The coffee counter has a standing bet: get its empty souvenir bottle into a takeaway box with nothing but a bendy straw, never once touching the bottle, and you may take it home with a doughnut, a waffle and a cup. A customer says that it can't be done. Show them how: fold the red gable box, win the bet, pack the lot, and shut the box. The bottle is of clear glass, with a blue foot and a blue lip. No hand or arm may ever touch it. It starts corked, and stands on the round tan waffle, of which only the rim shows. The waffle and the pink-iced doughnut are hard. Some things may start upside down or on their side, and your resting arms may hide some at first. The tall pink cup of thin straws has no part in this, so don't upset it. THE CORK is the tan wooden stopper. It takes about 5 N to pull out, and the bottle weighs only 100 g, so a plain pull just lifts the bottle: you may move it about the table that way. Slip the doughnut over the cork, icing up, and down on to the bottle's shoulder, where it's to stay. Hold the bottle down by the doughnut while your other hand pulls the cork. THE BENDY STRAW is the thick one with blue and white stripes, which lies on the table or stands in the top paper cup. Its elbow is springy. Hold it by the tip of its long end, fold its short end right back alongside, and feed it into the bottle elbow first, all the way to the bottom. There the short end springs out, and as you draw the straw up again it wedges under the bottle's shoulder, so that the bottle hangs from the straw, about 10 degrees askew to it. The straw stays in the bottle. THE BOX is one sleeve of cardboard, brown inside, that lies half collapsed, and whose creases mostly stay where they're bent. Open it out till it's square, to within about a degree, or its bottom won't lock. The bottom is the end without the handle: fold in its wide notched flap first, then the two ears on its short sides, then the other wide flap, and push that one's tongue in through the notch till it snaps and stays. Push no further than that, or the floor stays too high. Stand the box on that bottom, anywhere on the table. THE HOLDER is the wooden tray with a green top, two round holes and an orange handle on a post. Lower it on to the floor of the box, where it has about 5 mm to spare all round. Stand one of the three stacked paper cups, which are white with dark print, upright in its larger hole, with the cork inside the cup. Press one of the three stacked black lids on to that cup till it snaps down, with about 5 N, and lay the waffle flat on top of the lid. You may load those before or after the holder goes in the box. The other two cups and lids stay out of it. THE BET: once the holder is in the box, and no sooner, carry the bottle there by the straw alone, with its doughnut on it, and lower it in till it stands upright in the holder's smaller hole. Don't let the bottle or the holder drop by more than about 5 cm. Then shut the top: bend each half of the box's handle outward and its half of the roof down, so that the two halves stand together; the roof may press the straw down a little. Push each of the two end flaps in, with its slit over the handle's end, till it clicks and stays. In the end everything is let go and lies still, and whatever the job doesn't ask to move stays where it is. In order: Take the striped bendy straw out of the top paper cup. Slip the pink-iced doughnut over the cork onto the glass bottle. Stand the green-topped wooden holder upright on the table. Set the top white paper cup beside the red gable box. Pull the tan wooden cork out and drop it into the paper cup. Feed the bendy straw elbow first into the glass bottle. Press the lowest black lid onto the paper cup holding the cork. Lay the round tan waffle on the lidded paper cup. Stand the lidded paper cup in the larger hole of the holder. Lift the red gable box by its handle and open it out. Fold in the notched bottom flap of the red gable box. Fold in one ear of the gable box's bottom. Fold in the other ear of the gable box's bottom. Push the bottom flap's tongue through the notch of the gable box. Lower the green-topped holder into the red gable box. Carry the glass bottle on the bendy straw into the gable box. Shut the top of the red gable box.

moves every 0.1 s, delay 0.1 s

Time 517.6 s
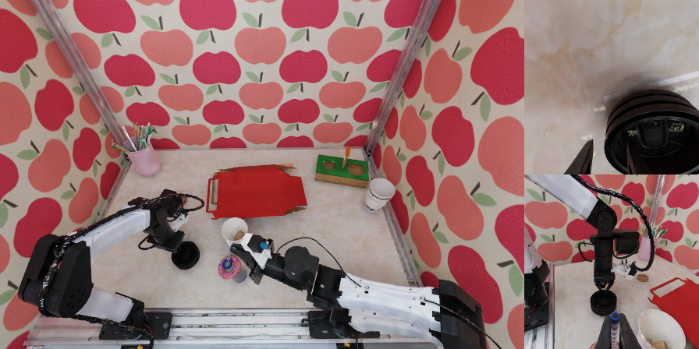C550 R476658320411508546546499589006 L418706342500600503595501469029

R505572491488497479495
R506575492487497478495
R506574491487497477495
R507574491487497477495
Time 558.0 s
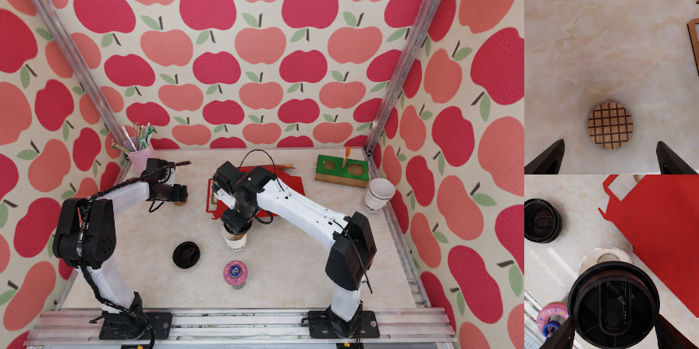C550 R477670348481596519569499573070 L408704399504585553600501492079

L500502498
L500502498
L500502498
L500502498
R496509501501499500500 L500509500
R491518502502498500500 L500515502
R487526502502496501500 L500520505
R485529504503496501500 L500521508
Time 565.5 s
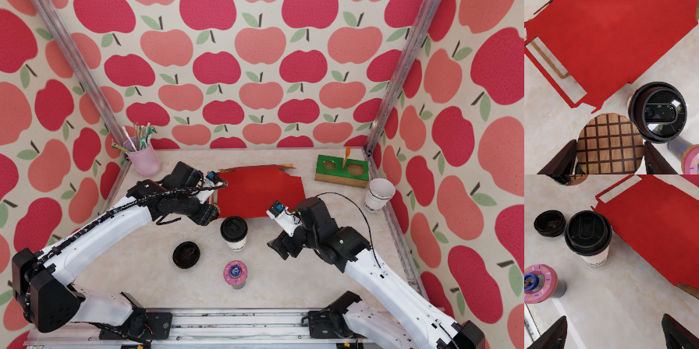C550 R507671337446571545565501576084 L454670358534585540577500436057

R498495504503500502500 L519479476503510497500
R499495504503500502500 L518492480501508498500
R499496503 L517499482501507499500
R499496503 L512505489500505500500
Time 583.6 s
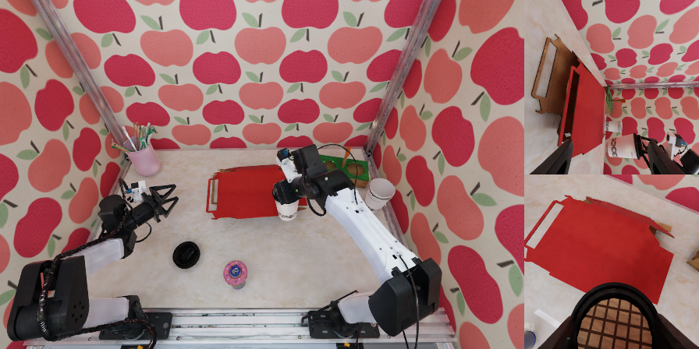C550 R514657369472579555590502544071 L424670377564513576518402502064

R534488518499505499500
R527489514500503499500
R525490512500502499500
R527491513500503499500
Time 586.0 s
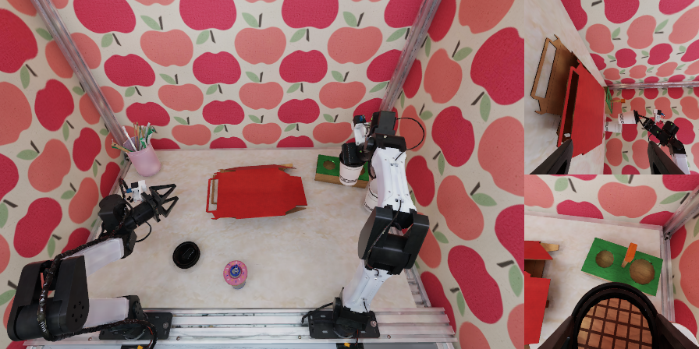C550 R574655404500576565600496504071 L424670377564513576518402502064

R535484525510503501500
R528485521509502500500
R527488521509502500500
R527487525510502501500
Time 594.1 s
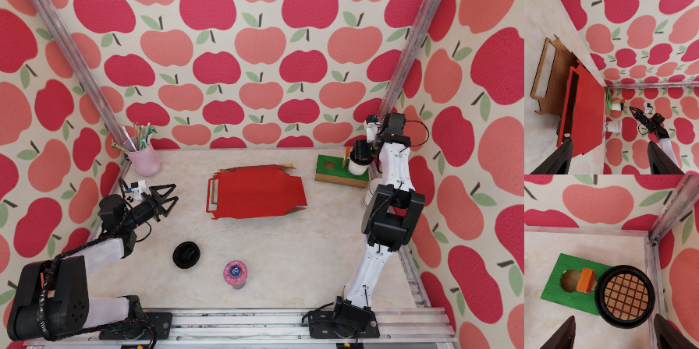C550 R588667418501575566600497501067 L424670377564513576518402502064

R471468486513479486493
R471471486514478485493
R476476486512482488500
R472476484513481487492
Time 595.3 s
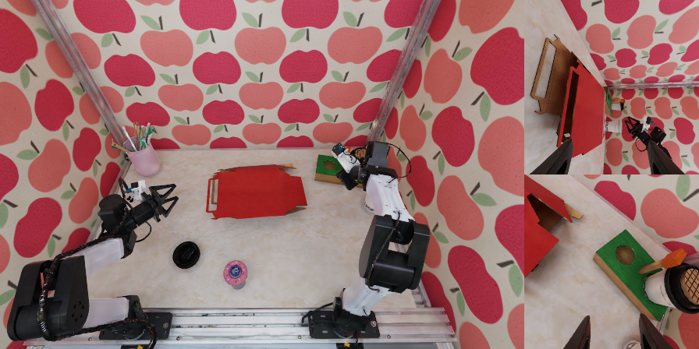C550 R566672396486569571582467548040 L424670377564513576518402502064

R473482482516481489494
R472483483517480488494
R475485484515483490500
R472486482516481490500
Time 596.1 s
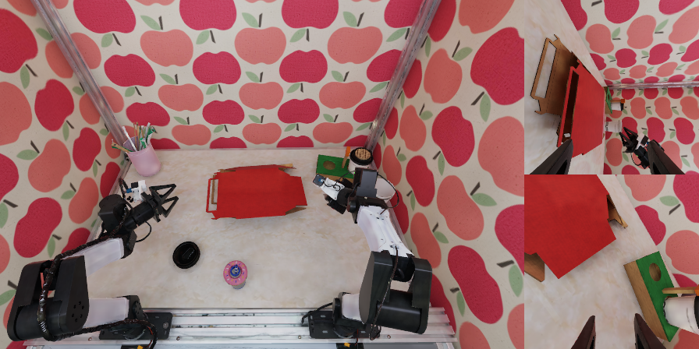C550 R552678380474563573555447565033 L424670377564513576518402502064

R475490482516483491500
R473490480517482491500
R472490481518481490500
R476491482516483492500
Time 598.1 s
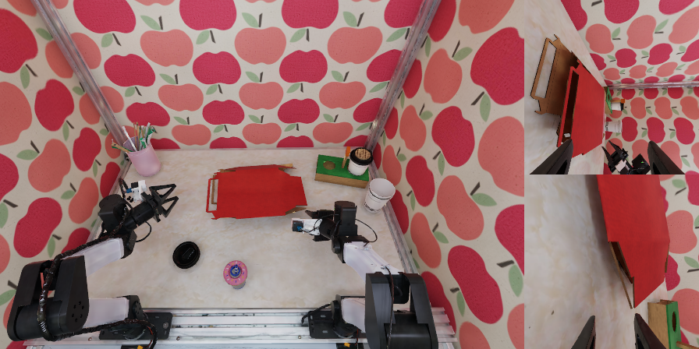C550 R535696365457555571517427566033 L424670377564513576518402502064

R499492504504500500500
R499492504504500500500
R499492503504500500500
R499492503504500500500
R499492503504500500500
R499492504504500500500
R499492504504500500500
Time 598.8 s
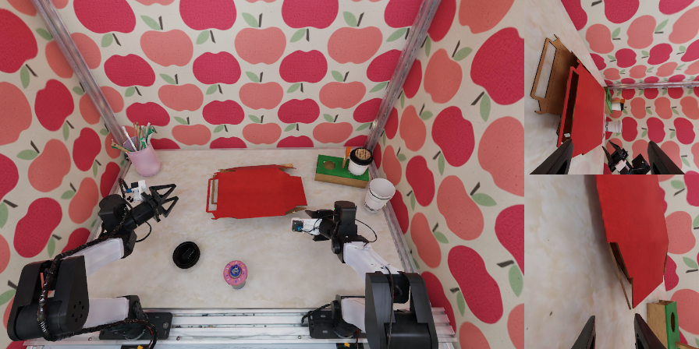C550 R535696365457555572517427566033 L424670377564513576518402502064

R499492503504500500500
R499493503503500500500
R500494502
R500494502
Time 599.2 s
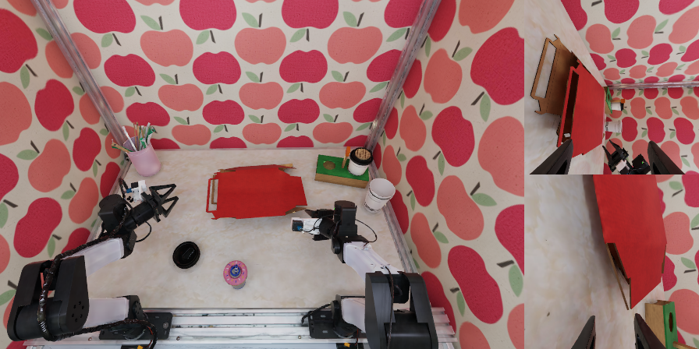C550 R535695365457554572517426565033 L424670377564513576518402502064

R500494502
R499494502
R499494502
R500494502
R499494502
R499494502
R500494502
R500494502
R499494502
R499494502
R500494502
R496500507
R492507513
R489512517502500500494
R489513519503501500494
R492507516505502500491
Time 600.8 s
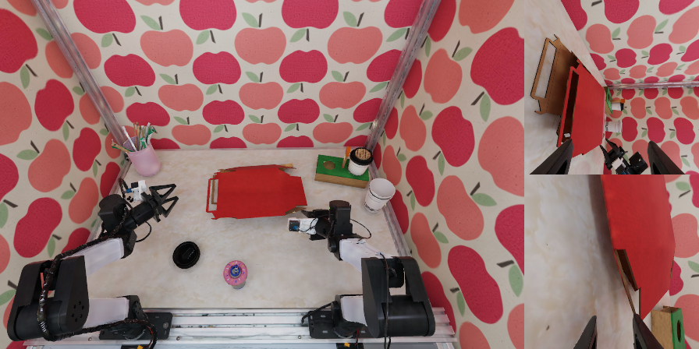C550 R532700367456556570516428567029 L424670377564513576518402502064

R494503513506503500494
R496502509506503501489
R496502506505502501492
R495503509504502501491
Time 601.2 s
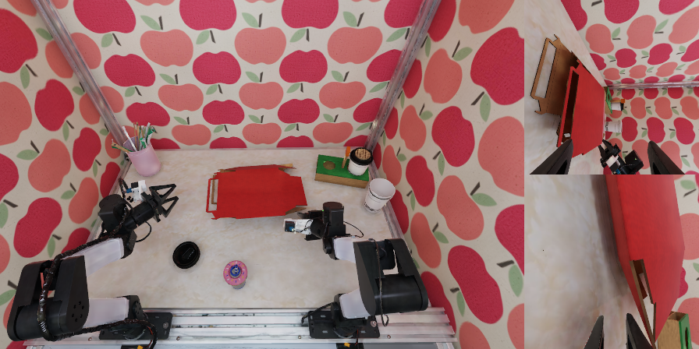C550 R530705369456555571516427566017 L424670377564513576518402502064

R493502514504502500495
R492502519504501500500
R492500523504502500500
R495492523506502501491
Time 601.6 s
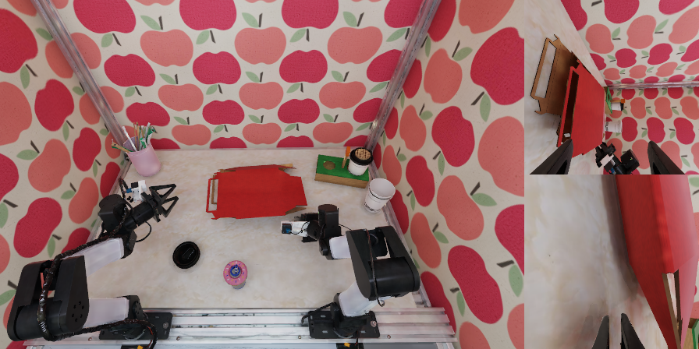C550 R528710370456556570515428568009 L424670377564513576518402502064

R497486520507502501491
R499485515506502501500
R499487512505501501500
R499486512501501501500
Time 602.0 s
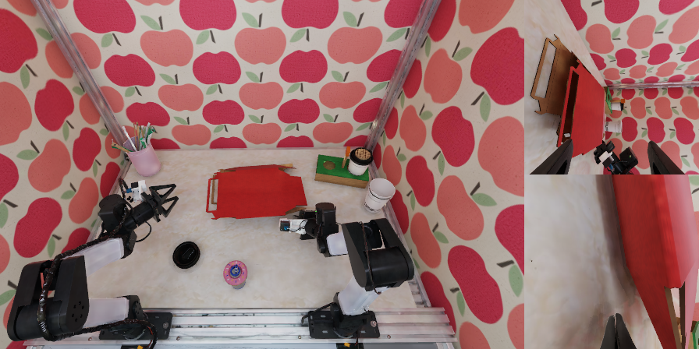C550 R527710373457555571516427566000 L424670377564513576518402502064

R499484512498502501500
R499484511493502501500
R499485508490503501500
R500487506486503501500
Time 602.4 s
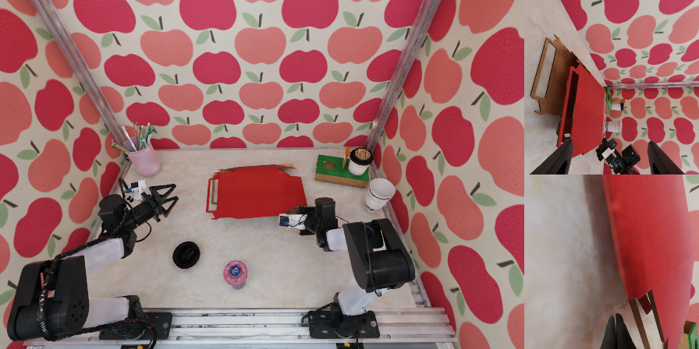C550 R527707376457557570517429568000 L424670377564513576518402502064

R500489504484503501500
R500490503482503501500
R500490502481503501500
R500491501479504501500
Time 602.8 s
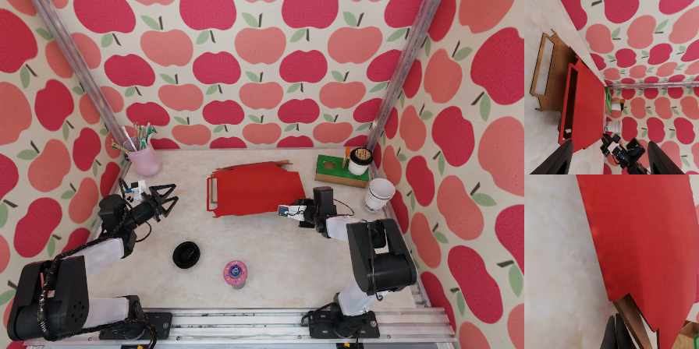C550 R526704379458565563519439577000 L424670377564513576518402502064

R500494501478504501500
R500499499476504501500
R501502497475504501500
R501501496474504501500
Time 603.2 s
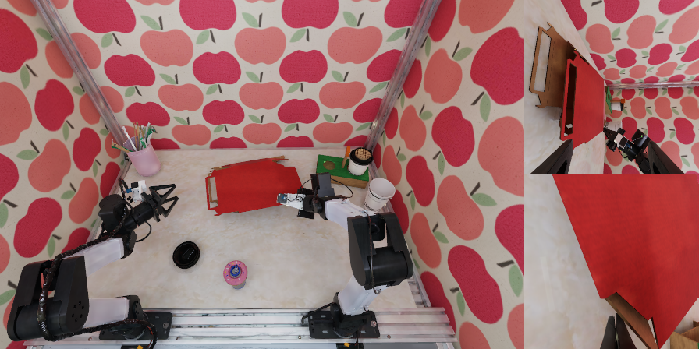C550 R526700383460575553522452585000 L424670377564513576518402502064

R500499496475504501500
R499498495475504501500
R499499493475504501500
R499499492476504501500 L509509500
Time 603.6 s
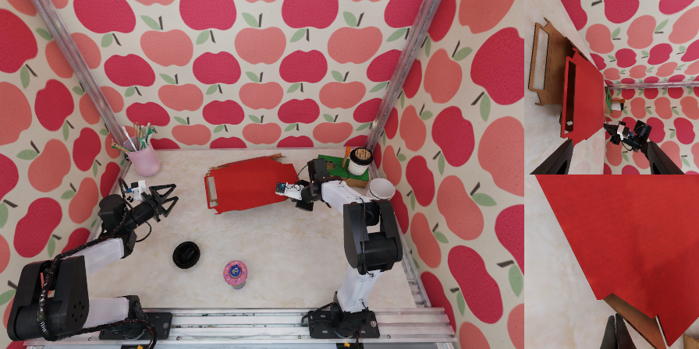C550 R525698386462584538525470592000 L424670377564513576518402502064

R499499492477503501500 L519518500
R499499490479503501500 L528527499
R499499490481503501500 L532531498
R500498489483502501500 L526525500502496499500
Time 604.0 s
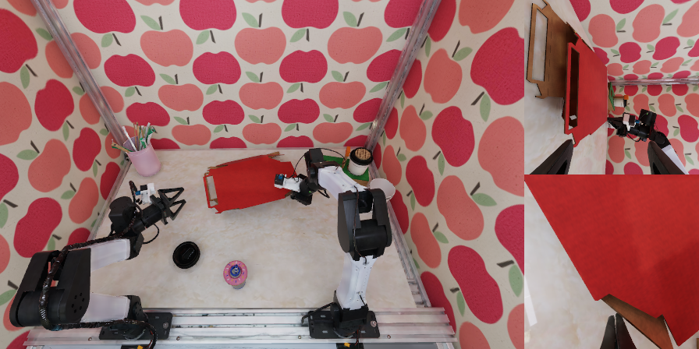C550 R525698388463590525528485595000 L431676377566515573519402504064

R500498489484502501500 L522517505504495499500
R499498490486502501500 L519511508506494499500
R499498490488502501500 L517507509506494499500
R499498490489501501500 L513504508505494499500
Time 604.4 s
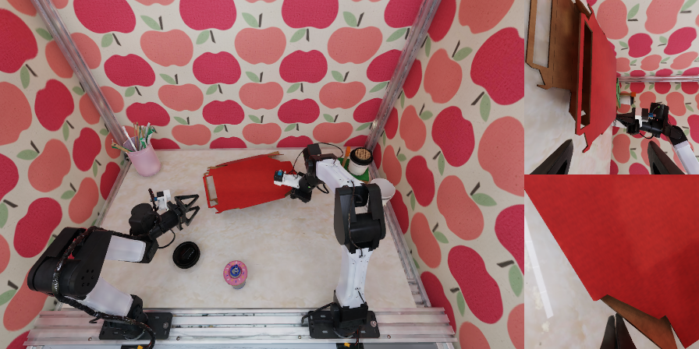C550 R525697389464592517530494595000 L440685377566517573519402505064

R499497490491501501500 L508499510505495499500
R500498491492500502500 L505496512504495499500
R500498491494500502500 L504494513504496499500
R499498491494500502500 L505492512504497499500
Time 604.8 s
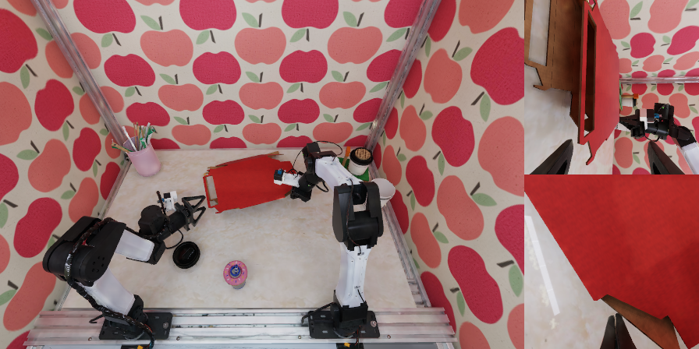C550 R525697389465593513531498595000 L444688379565516574519402504064

R499497491495500502500 L505494511503498499500
R499497492495500502500 L505496510503498499500
R499497492495500502500 L506496510502498499500
R499497492495500502500 L505496508502498499500
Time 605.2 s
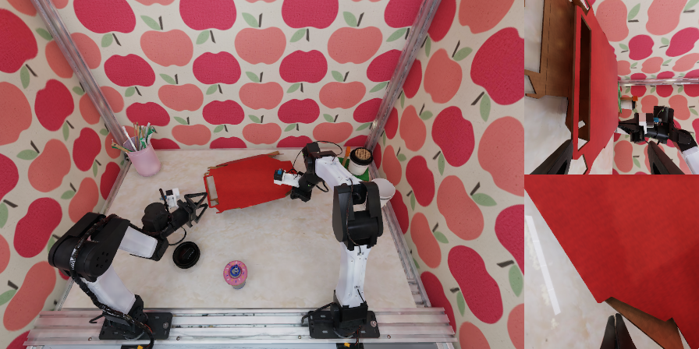C550 R525697388465593513531498595000 L446688382564515575519402503064

R499497492495500502500 L503494505502498499500
R499497492495500502500 L501496504
R499497492495500502500 L500497502
R499498493496500502500 L500497502
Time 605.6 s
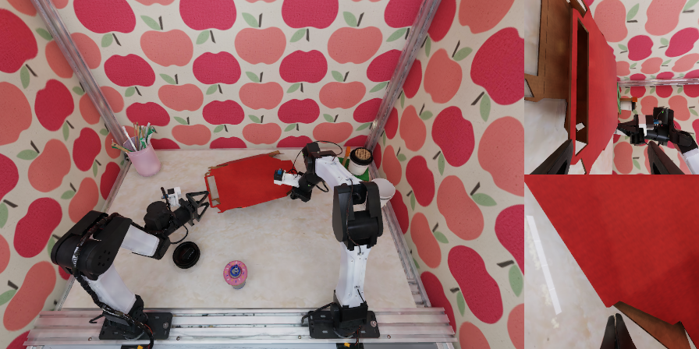C550 R525697388465593512531499595000 L447687383564515575519402503064

R499499495497500501500 L500497502
R500500496 L501497502
L501497502
L501497502
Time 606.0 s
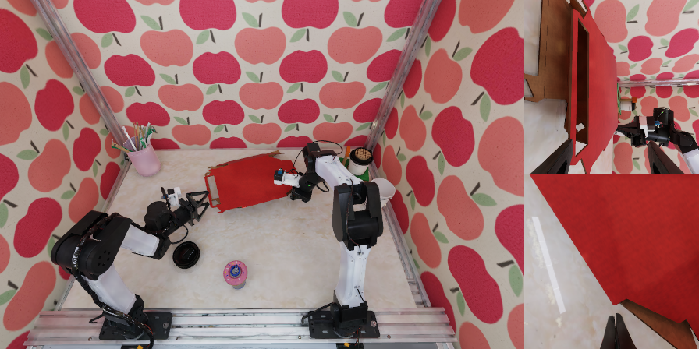C550 R525696387464593510531502595000 L447687383564515576519402503064

L500497502
L500497502
L500497501
L500498501
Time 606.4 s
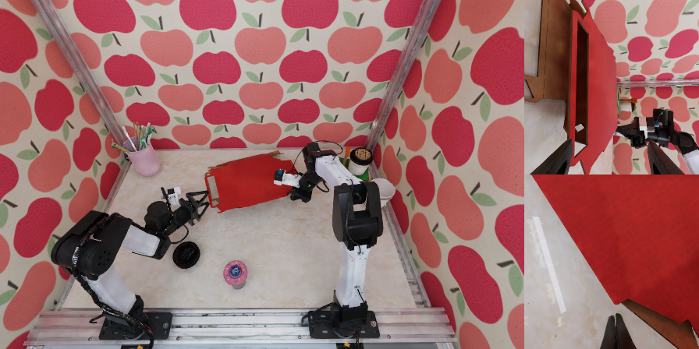C550 R524696386464593509531503595000 L447687383563515576519402503064

L500498501
L500498501
L500498501
L500498501
L500498501
L501498501
L501498500
hold
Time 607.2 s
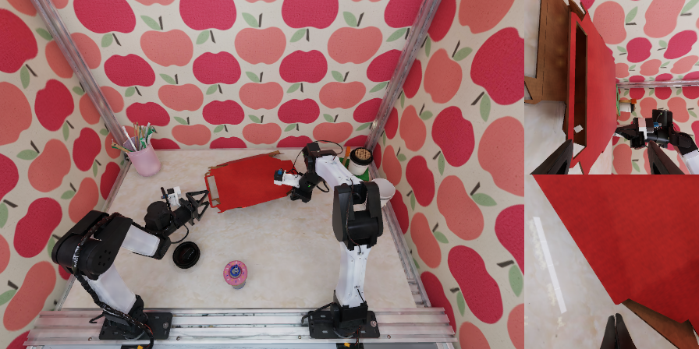C550 R524696386464593509531503595000 L447687383563514576519402502064

hold
hold
R501485499501500501500 L493494498502500499500
R502470497503500501500 L486488495504500499500
R502463496504500501500 L483486493504501499500
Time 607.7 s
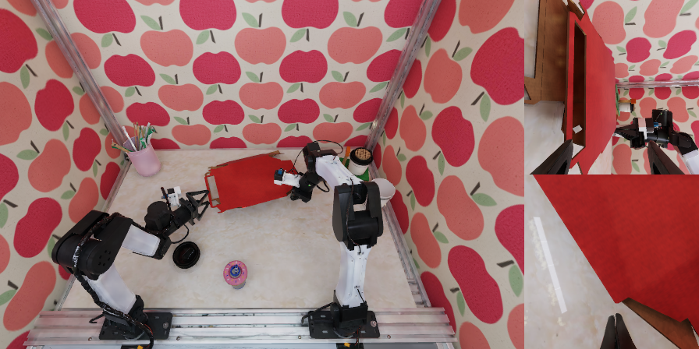C550 R525695386464593509531503595000 L447687383563513577518402502064

R502454491504500500500 L479491490503499501500
R503446488504499500500 L478498487502498503500
R503455490504499500500 L485504487500499503500
R507466492509496500514 L492519490498496507500
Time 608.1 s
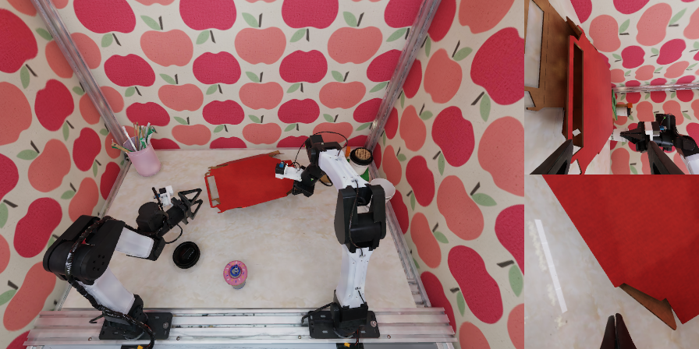C550 R525685386463592511532501595000 L440684383560511579518402500064

R511478494513493500510 L498532492495492510500
R510484495512493500507 L498532493495492509500
R510488502517491501508 L498536495495488511506
R510490508522488501509 L496534498497485512506
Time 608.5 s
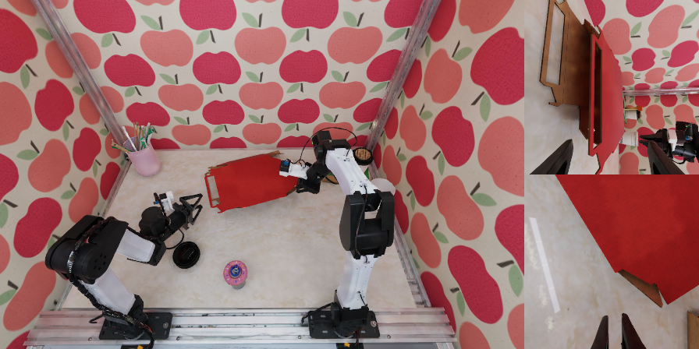C550 R529680384463591516529495596012 L441690381555518581524403505065

R512493510526487501516 L504526501499486511500
R513490514529486500511 L513518504499490508500
R512487516532485500516 L517508508501492506500
R510486518533485500510 L520501513502494504500
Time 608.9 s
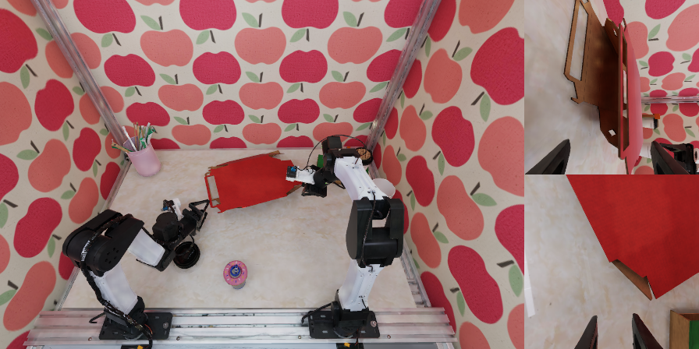C550 R534682385459587527520479596032 L445698380546524585531406510069

R510486517533485500511 L518488513502495502488
R510486518533485499506 L515479511502496500488
R510485517534485499500 L507475507500496500473
R509484517534485499500 L503472504500497500480
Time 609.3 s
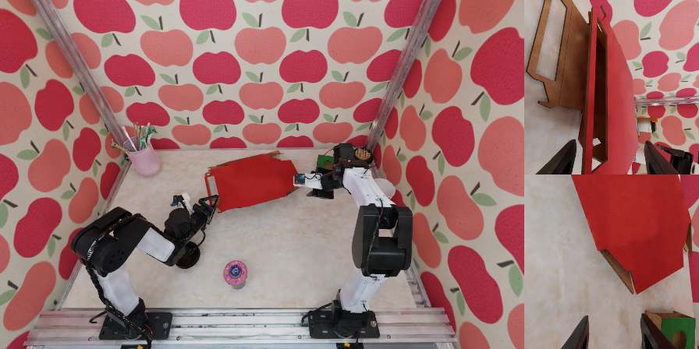C550 R539683387454578542509457590045 L453693385544520587531405506054

R505483514527489499500 L500474502498497501470
R500482512521492498500 L501478501497498502479
R496482509515495498500 L500488500496499502488
R496484505511497499500 L499497499496499502500
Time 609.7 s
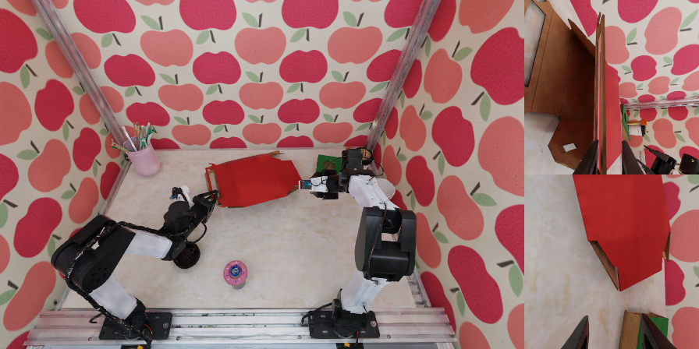C550 R542683390450570551502442581045 L455683386543518589530405504019

R497487502509498499500 L498504498496499502500
R498488501508498499500 L498503498497499502500
R498489501507498499500 L501514499497499502522
R497489501507498499500 L503527500496500503522
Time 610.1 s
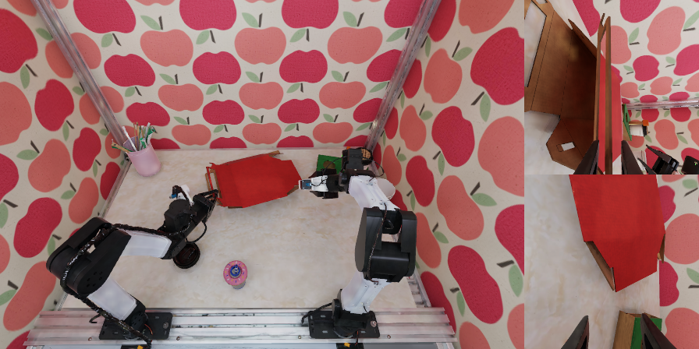C550 R542682391450569553501439580045 L455684386542520588531405507023

R497489501507499499500 L510529503496500502516
R497489501506499499500 L516525504497499502505
R498489501506499499500 L522510506
R498489501506499499500 L524502508
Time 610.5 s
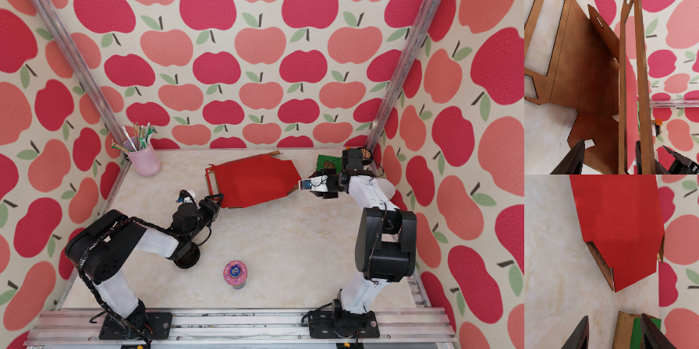C550 R542682391450568553500439579045 L459694386542527587535407512043

R498489501506499499500 L514500507502498499500
R498489501506499499500 L503501505
R498489501506499499500 L497493503502498499460
R498489501506499499500 L497485502503498498460
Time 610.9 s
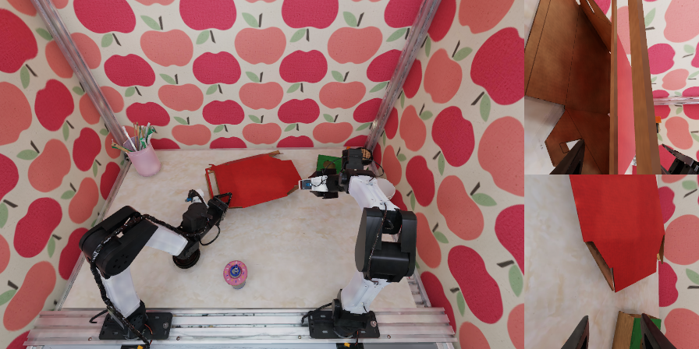C550 R542682391450568553500439579045 L465694387543525587534406510034

R499490501506499499500 L498486502502499498477
R499494501504499500500 L498488501
R499498501 L497488502
L498488501
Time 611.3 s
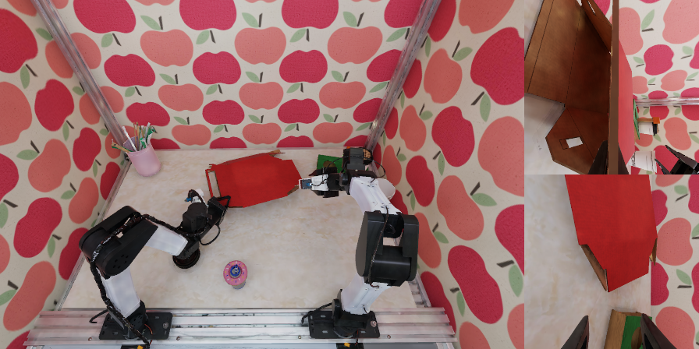C550 R541679391450566556500435576045 L465693387543524587533406510003

L494484503503503499498
L490480505504506499498
L487481507504510500498
R500502500 L487485506504514501498
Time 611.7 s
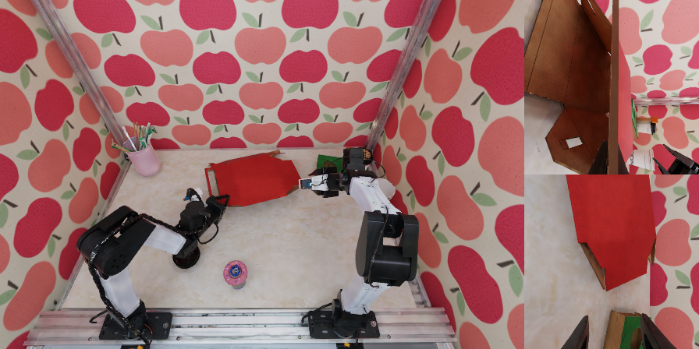C550 R541679391449566556499435576045 L463692388545524586532406509003

L490494503502518503498
L493500501501522503498
L496501500501524503498
L497503499501526503498
